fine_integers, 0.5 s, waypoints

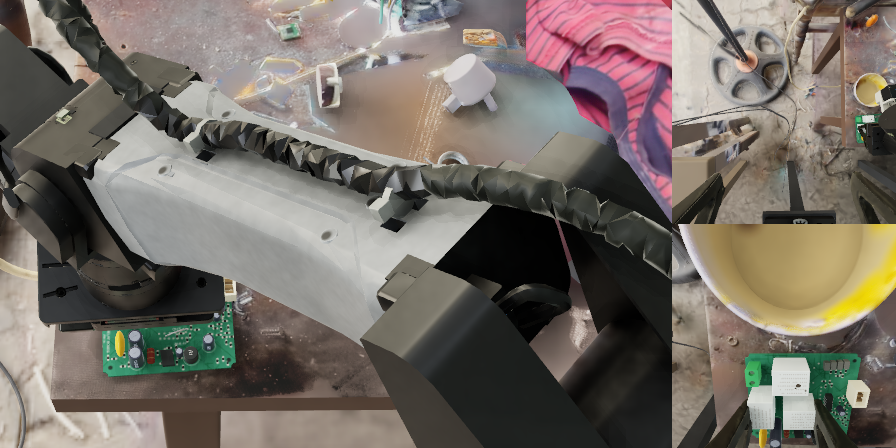R 283 35 26, 16 -1 -99, 7 -100 2, 45. L 275 269 305, 46 -1 -89, 0 -100 1, 93. Camera 1 -12 712, 44 -10 -89, -4 -99 9
28329,3484,2588,31128,1046,2456,4488,27549,26940,30530,30474,-56,7376,9320

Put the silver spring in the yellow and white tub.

28475,3439,3632,31115,1006,2530,5687,27549,26940,30540,30473,-54,7382,9320
